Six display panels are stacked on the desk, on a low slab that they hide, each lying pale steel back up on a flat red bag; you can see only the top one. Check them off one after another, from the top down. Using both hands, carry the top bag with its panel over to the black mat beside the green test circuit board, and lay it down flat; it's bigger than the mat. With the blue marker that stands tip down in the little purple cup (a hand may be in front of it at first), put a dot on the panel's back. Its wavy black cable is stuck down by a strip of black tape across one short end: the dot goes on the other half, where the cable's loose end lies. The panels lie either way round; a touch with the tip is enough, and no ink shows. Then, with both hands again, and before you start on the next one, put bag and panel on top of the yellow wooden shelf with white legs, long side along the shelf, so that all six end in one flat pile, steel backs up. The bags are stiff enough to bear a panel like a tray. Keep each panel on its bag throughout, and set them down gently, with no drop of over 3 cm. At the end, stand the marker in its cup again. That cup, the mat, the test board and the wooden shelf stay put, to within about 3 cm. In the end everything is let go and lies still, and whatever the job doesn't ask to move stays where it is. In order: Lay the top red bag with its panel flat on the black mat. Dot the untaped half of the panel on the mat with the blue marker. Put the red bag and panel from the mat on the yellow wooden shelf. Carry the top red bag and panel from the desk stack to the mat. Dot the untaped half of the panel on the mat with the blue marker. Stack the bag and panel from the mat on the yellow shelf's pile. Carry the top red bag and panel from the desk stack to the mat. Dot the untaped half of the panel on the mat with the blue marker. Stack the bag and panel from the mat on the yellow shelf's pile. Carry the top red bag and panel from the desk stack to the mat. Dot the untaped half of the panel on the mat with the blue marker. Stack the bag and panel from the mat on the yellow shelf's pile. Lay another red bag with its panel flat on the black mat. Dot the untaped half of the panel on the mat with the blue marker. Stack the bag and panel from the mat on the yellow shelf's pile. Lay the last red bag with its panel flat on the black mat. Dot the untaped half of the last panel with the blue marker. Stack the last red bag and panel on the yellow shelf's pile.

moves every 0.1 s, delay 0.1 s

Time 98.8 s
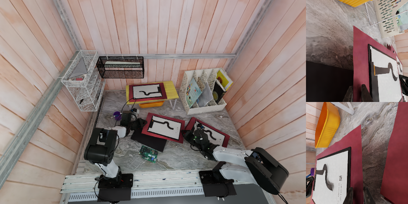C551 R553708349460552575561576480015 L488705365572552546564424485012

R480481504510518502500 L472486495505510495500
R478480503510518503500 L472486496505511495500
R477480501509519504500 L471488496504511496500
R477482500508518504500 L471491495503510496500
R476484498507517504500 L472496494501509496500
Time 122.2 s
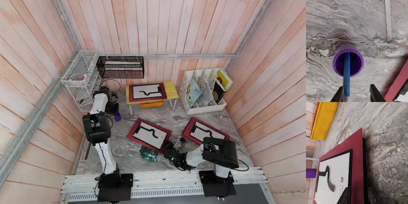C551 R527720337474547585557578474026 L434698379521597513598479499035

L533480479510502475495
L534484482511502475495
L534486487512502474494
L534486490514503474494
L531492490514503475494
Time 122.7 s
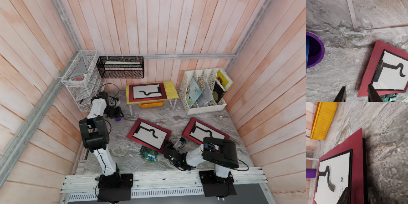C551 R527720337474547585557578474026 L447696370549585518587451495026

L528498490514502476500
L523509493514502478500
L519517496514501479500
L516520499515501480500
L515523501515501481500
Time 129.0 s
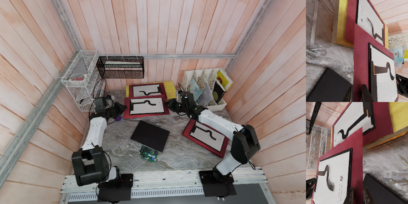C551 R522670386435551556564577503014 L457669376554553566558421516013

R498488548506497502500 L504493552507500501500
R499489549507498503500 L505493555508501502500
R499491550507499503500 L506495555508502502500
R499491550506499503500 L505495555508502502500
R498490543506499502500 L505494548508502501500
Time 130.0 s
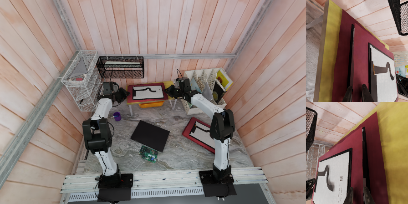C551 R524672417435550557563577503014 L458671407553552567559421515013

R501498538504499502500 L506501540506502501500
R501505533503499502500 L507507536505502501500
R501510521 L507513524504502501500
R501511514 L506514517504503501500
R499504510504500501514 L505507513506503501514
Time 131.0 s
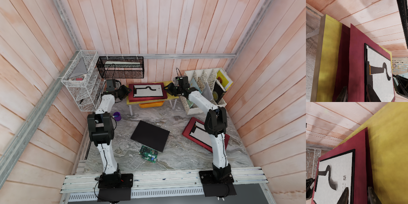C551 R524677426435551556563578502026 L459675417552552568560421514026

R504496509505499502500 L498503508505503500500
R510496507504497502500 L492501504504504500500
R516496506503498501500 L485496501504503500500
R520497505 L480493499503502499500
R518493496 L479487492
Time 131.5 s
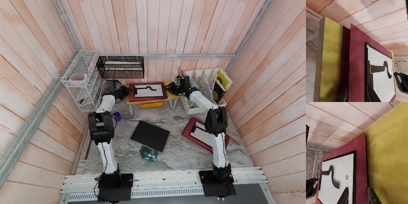C551 R528676429434548558562578506026 L457677418554550568561421510026

R515489485 L484481484
R513480471499500499500 L496477471501502499500
R513470462499501499500 L504472458501504499500
R512468466 L506469460502504500500
R513473465499502498500 L508472459503505500500
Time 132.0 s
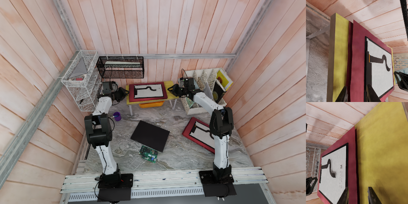C551 R533674421434550557563578504026 L455673409555550567561421509026

R515484462497503497500 L509482457502506500500
R515493463495504496500 L510492458500506499500
R517494460495504495500 L511492458500506499500
R517492459495504495500 L512490456500506499500
R518493453494504495500 L514490452501506499500
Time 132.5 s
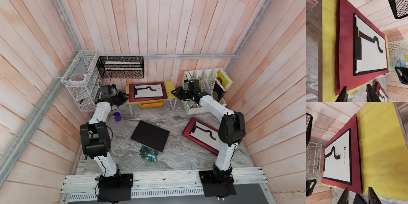C551 R539672408438554557565576500026 L459671395559550564561421505026

R518493452494503495505 L516490453500506499505
R518495451493502494505 L519492455500506499505
R519499451492502494500 L521495457499506499500
R515501463493502495500 L516497467498505499500
R518505463493502494500 L518499471498504499500
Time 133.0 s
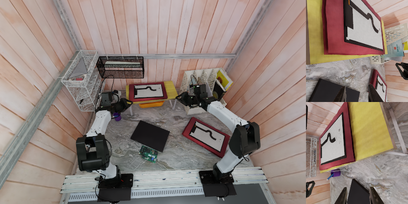C551 R546669392441560555569573494030 L466670380562550560562421501030

R522507462492502494500 L522501473497505499500
R528510456491502493500 L528505469496505499500
R522505465493501494500 L520500478498503499500
R528505468493502494506 L522501483498502499500
R531510468491502493506 L526503488498502499500
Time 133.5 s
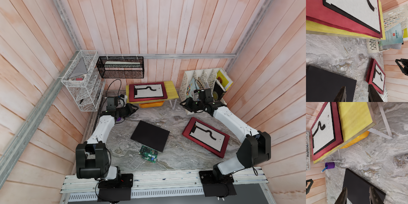C551 R552670381445565552572568490033 L476672372568551553561421498030

R538515462489502492500 L533506488498503500500
R529511468491502493500 L524503491
R528511469491501493500 L523502496500501500500
R530513469491501493500 L527503499500501499500
R538517466489502493500 L535507500500503499500
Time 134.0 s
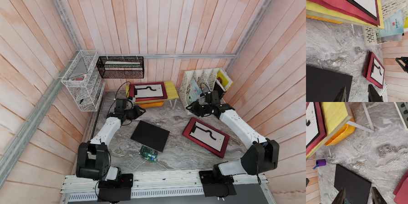C551 R564674373452573548577562483035 L490674369571551548561421493030

R530514470491501494500 L527509500
R528512468491500494507 L525512502498501500500
R528513467490500494507 L528511502498501500500
R534515463489501494500 L535512502499503500500
R527512468490501495500 L528508502
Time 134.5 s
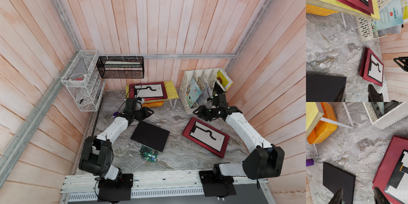C551 R578678366459580544580554476042 L505679367576552540560421488030

R525513466490500495500 L527504505500501499500
R527513465489500495500 L530500507501502499500
R534515461488501494500 L537501509501503499500
R525512466490500495500 L530500507
R524512465489499495507 L529500507501502499500
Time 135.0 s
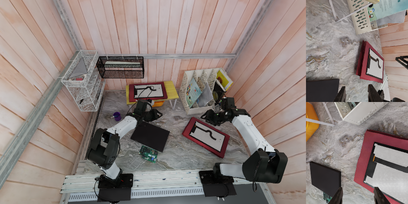C551 R590682359466585539583547469042 L519684367579552533559421483030

R527514463488500494507 L531501506501502499500
R534515460487501494500 L539502507501503499500
R525513464489501495500 L531501505
R523512463488500495500 L530502506500502499500
R524512462488500495500 L531501507500503499500
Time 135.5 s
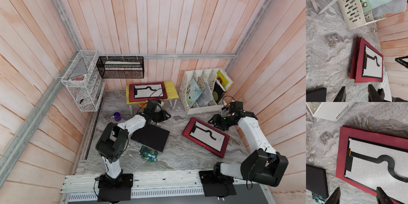C551 R601686352472590533585539464048 L533687366581552527558422478030

R531514458486501494500 L538503508500504499500
R522512463488500496500 L530503505
R520512463487500497507 L531504503499503499500
R521513461486501497507 L532505504499503499500
R527515458485503497500 L539506506500504499500
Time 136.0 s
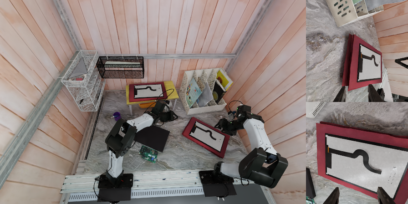C551 R616690343481594527586529457055 L548690368583551520555421472030

R517513463486502499500 L529505504
R513518465486502500500 L527511502499503500500
R512524465486502501500 L526517504499502500500
R512525465486503502500 L526518505499502500500
R511529470487503501500 L522525504498502500500
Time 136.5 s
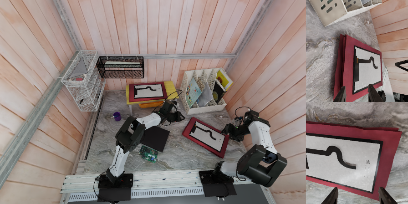C551 R624696335485597518584522450055 L559696368585551515553421469030

R508528477490501500500 L518525503499502500500
R505526480492501500500 L514520505
R505523483493501500500 L512516505500501499500
R503519486494502501500 L511511505
R501517487494502501500 L510508506
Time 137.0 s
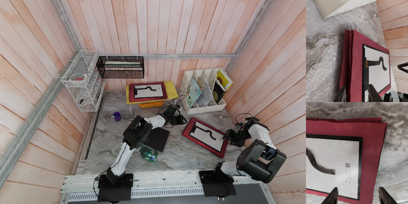C551 R628706331487598513583518448055 L564706367584553511553421469030

R499515487494502502500 L508508505
R498512487495502502500 L507507504500501499500
R497511488495501502500 L505506504
R496511488495501502500 L505504504
R494511489495501503500 L504503503
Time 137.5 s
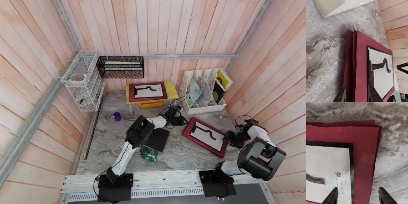C551 R630710331489598514583517447055 L566710368584552511553421468030

R494511489495501503500 L503503502
R494508489495501503500 L503502502
R493505488495501503500 L502501501
R493503488495501503500 L502501501
R492503487494501503500 L502501501
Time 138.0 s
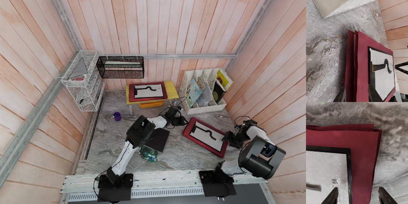C551 R631712332489598514583517447055 L566711368585552511553421468030

R492502487494501504500 L501501501
R491502486494501504500 L501502501
R491502487494501504500
R493502489495501503500
R496501493497501502500
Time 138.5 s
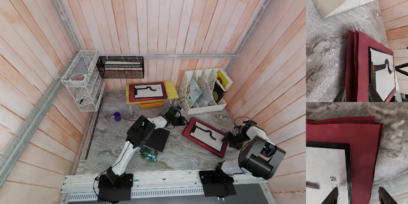C551 R629713329487599511583517446055 L567711368585552511552421468030

R498500496
hold
hold
hold
hold
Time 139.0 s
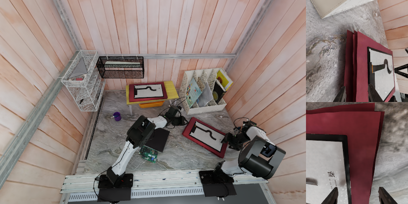C551 R628713328486599509582517446055 L567711368585551511552421467030

R499500502 L501504500
R496500504500502500500 L502508500
R495501505 L503511500
R494501506500503500500 L504512501
R491500508 L504506500
R490500511 L504500501
R493499510 L504496501
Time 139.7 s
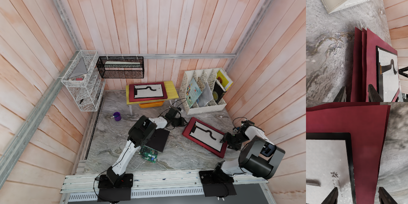C551 R626713329485599508581516443055 L567715368584553510553421469030

R494499510 L503496501
R493499511 L503497500
R491499512503500500500 L502498500
R490498513504499500500 L502499500
R490498513504498500500
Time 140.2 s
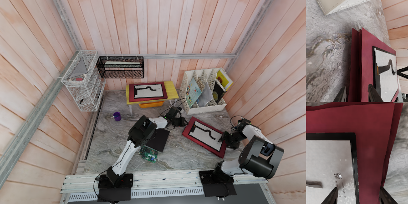C551 R624714330487599506580514442055 L568714368585552510552421468030

R490498513504497500500
R492497512505498501500
R494497511505499501500
R495497510505499501500
R495497510505499501500
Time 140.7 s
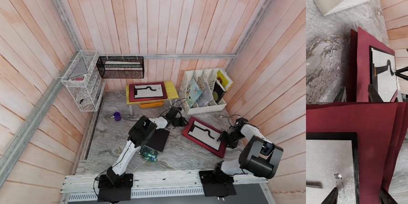C551 R623714331488599505581513443055 L568714369585551510552421468030

R495497510505498501500
R495497510505498501500
R496498509505499501500
R497498507504500501500
R498498505
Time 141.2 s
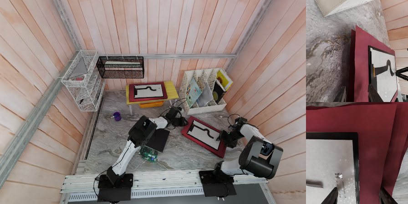C551 R621713333487599509582516444055 L568714369585551511552421468030

R499498503
hold
hold
hold
hold
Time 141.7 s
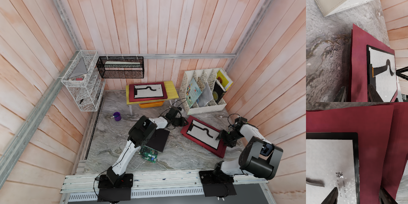C551 R621713333486599510581517444055 L568714369585551511552421468030

R504496500502497501500 L499500499500501500495
R506492501505495503500 L499501499500501500495
R508487499510496503496 L499500499500501500494
R510483498514497503500 L500501499500501500494
R509484495515499503494 L499501499500501500494
R506489492514500504494 L500500499500501500494
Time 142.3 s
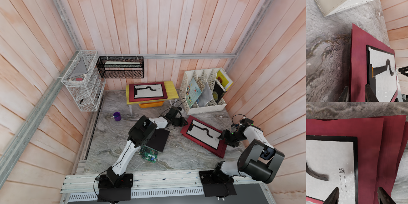C551 R624708334483596524581527448050 L568714369585552511552421468020

R503497490513501505494 L500500499500501500494
R504500492514501505494 L500500499500501500494
R505500494516501504494 L500499500500501499495
R507499496517501503494 L500499500500501499495
R508499497517501502494 L500499499500501499495
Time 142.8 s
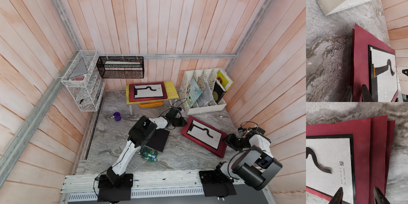C551 R626707331479588542574543449039 L568715369585552511552421468012

R508498498517501502494 L501499499501501499495
R508498498518501501494 L501499499500501499507
R507498498518501501494
R507497498518503502494 L501498500501500500500
R506497498518505504495 L501498500
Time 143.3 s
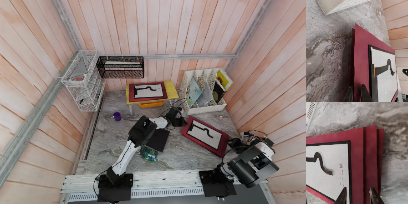C551 R630706329479576561569556454029 L568715369585552510552421468011

R505499499519506505500 L500495501502500501500
R505502500519507506500 L500493502503499502500
R505504500520508507500 L500490501503499502500
R506504501520509506500 L500488501504499503500
R507505500518509505500 L500486502504498504500
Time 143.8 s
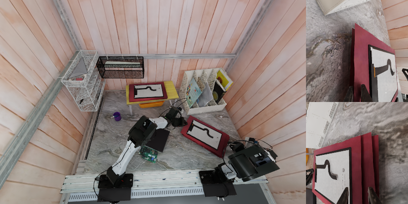C551 R632707328482559579557571459026 L568715369585552510552421468011

R508506499516509505500 L499484502504498504500
R506512499511508504500 L501482500505498505500
R502518500507506503500 L503481499506498506500
R500519501504503500500 L507481496505497506500
R502518502503501497500 L512482492504497506500
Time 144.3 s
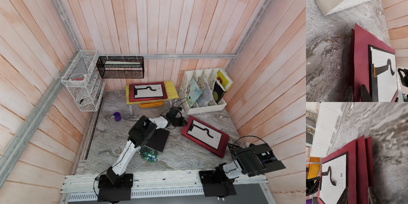C551 R632712328486548587549580464026 L568714368584553510554422467011

R504511502502500496500 L516484489504497505500
R503506501502500497500 L516485489503497504500
R502503500 L514486491503497503500
R499503500 L511487493502497502500
R498504499 L510488493502497502500
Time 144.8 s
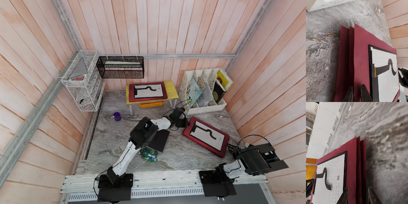C551 R634714329489547588553578465026 L573713365582556512556425466011

R497504499 L509488494502498502500
R497503499 L510487495502498501500
R498502499 L511488494
L511489493
L509489495
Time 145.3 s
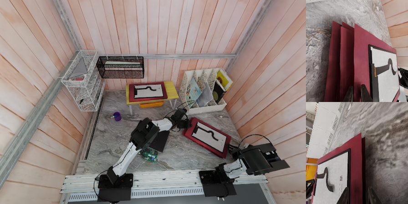C551 R633715329488546588551579465026 L576712363582556512556425465011

L507489498
L505490499
L505490500
L504490500
R500500500500501501495 L504490500
